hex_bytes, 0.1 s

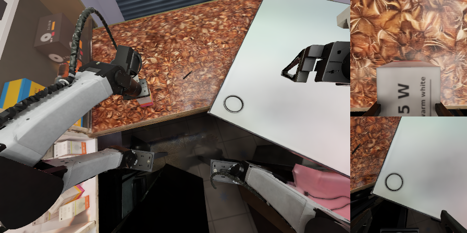R 301 253 178, 6 89 46, 99 0 -14, 93. L -190 459 256, -6 95 32, 98 0 20, 56. Camera 567, -7 95 29, 100 7 0

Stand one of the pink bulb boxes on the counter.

8008008008008008000008048017FD8008008006CA
